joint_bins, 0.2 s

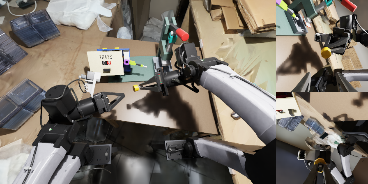R joints 10 80 55 -44 -65 76, 239 -27 188, -2 93 -38, -81 -24 -54, 11. L joints -8 40 18 3 59 -44, 202 64 190, 38 -91 -18, -38 -33 86, 45. Camera 32 10 599, 41 -4 -91, -6 -100 1

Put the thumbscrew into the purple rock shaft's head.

129 128 128 127 129 128 0 128 128 128 128 128 128 125
